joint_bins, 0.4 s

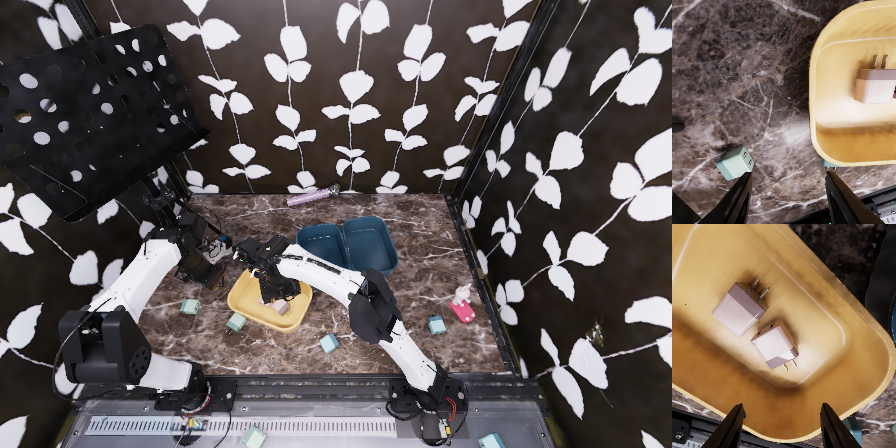R joints 60 130 125 -79 1 41, 233 94 108, 4 8 -100, 33 -94 -6, 54. L joints 1 83 69 -69 3 26, 270 294 128, 10 -5 -99, -44 -90 1, 56. Camera -125 -61 875, 64 0 -77, 0 -100 0

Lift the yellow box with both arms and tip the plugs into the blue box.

118 107 85 145 119 175 151 111 167 157 113 123 111 152
